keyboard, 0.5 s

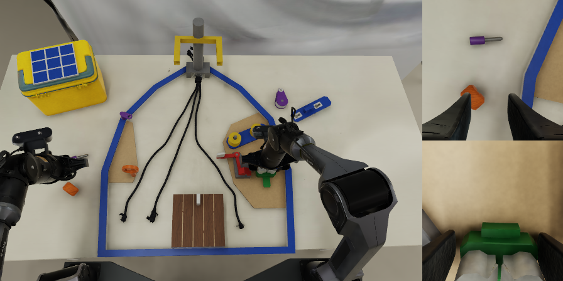R 205 837 304, 0 100 -2, 100 0 2, 68. L -343 706 246, -8 93 35, 97 0 23, 30. Camera 857, 4 90 42, 100 -5 0

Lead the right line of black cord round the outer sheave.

R> a1 w1 x1
